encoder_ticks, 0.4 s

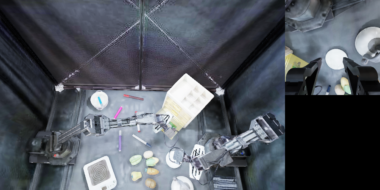R joints 26 -23 32 -3 89 43, -82 -284 193, 11 -10 -99, -95 26 -13, 41. L joints 14 49 -34 2 43 62, 162 -182 48, 15 -51 -85, 60 -64 48, 10. Camera -171 4 1134, 44 -2 -90, 2 -100 3
2348,1786,2409,2012,3059,2539,41,2203,2611,1656,2075,2536,2749,10

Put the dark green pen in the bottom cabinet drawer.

2348,1786,2409,2012,3059,2539,42,2218,2626,1621,2063,2537,2761,0
